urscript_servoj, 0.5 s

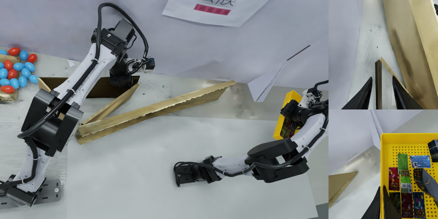R joints -64 88 89 -62 -13 -22, 199 -625 252, 42 -33 -85, -62 -78 0, 3. L joints -33 119 110 -67 30 52, 338 -6 166, -9 -52 -85, -99 0 10, 40. Camera -2 204 917, 27 -39 -88, -12 -92 38
servoj([-1.1116, 1.5337, 1.5524, -1.0815, -0.2241, -0.3777]) # right
rq_move(246) # right
servoj([-0.5724, 2.0830, 1.9233, -1.1716, 0.5168, 0.9023]) # left
rq_move(144) # left

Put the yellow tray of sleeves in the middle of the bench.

servoj([-1.1155, 1.3883, 1.6190, -1.3788, -0.3957, -0.6797]) # right
rq_move(255) # right
servoj([-0.5525, 2.1052, 2.2168, -1.4600, 0.5053, 0.9267]) # left
rq_move(131) # left
